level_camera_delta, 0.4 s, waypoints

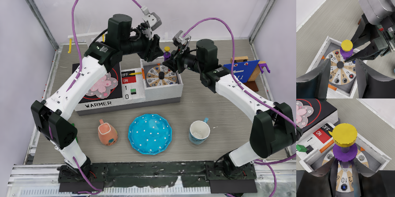R 57 681 587, -77 24 60, 61 -1 79, 20. L 17 592 570, 79 35 51, 54 0 -84, 41. Camera 938, -3 86 51, 100 3 0

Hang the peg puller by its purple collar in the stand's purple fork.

R500500500500500500480 L535522515502503498501
